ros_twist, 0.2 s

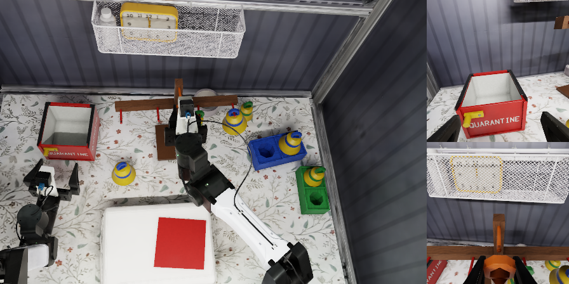R 490 -51 354, 99 8 -15, 8 -100 0, 32. L 415 289 159, 99 -13 0, -13 -99 -7, 92. Camera 2 -2 1205, 42 -13 -90, -6 -99 12

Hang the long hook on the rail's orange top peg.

right_twist: {linear: {x: 0.001, y: 0.000, z: 0.002}, angular: {x: 0.00, y: 0.00, z: 0.00}}
right_gripper: {position: 0.000}
left_twist: {linear: {x: 0.000, y: 0.000, z: 0.000}, angular: {x: 0.00, y: 0.00, z: 0.00}}
left_gripper: {position: 0.092}
